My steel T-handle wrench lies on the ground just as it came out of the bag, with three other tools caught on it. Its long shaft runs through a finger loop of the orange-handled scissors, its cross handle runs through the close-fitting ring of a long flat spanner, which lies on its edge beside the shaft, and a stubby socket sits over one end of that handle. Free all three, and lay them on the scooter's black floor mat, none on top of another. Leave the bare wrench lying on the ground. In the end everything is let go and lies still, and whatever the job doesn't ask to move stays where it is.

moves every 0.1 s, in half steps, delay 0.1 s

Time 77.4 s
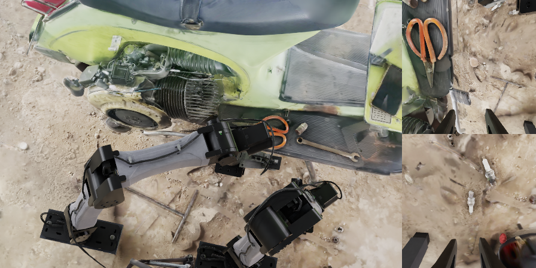C569 R563856310502600500599498488028 L524798346518596521481524405037

hold
hold
hold
hold
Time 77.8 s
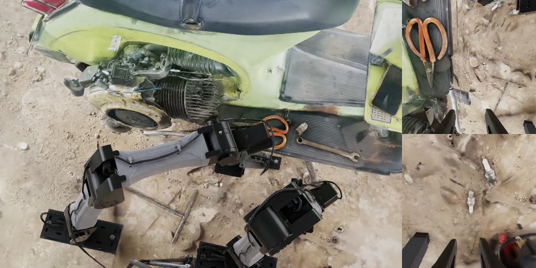C569 R563856310502600500599498488028 L523798346518596521481524405037

hold
hold
hold
hold
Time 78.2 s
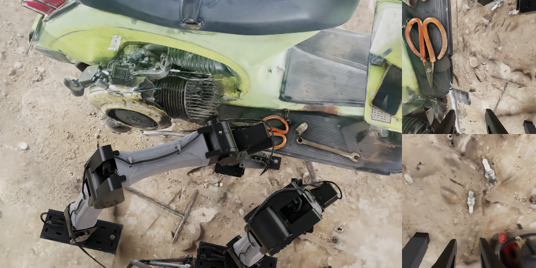C569 R563856310502600500599498488028 L523798346518596521481524405037

done
